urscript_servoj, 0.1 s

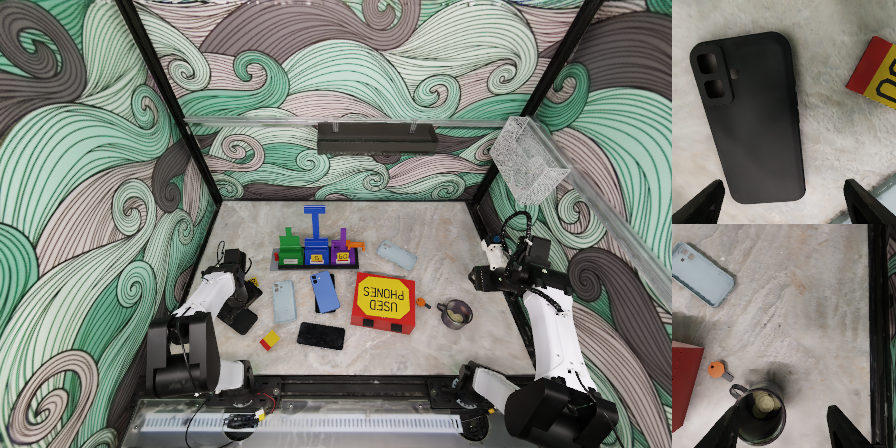R joints -20 65 59 -55 -12 -20, 266 -366 191, 52 3 -85, 6 -100 0, 59. L joints 7 81 44 -49 -7 -44, 226 353 50, 7 13 -99, 78 -62 -2, 85. Camera -120 60 894, 64 0 -77, 0 -100 1
servoj([-0.3483, 1.1279, 1.0222, -0.9622, -0.2062, -0.3548]) # right
rq_move(92) # right
servoj([0.1267, 1.4050, 0.7720, -0.8523, -0.1203, -0.7682]) # left
rq_move(22) # left

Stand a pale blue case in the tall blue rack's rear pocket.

rq_move(90) # right
servoj([-0.0998, 1.5133, 0.9005, -0.9401, -0.0384, -0.5950]) # left
rq_move(23) # left
